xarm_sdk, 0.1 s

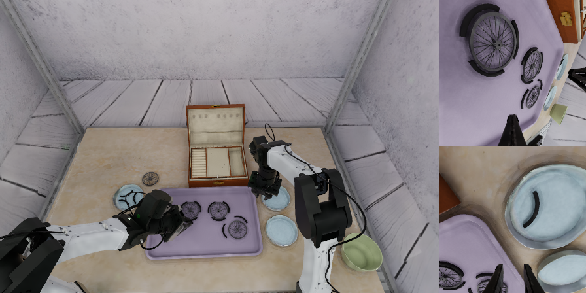R 352 -215 62, -1 -1 -100, -38 -92 1, 24. L 255 36 63, 36 -63 -69, 35 -59 72, 0. Camera -120 -51 869, 66 -2 -75, -1 -100 1
right.set_servo_cartesian([352.4, -215.1, 62.2, 179.2, 0.2, -22.6])
right.set_gripper_position(219)
left.set_servo_cartesian([255.3, 35.9, 62.8, 133.6, 0.5, 30.0])
left.set_gripper_position(0)

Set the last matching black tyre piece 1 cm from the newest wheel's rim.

right.set_servo_cartesian([373.7, -241.2, 64.9, 179.7, 0.4, -26.0])
right.set_gripper_position(222)
left.set_servo_cartesian([255.1, 36.2, 62.6, 133.7, 0.5, 30.0])
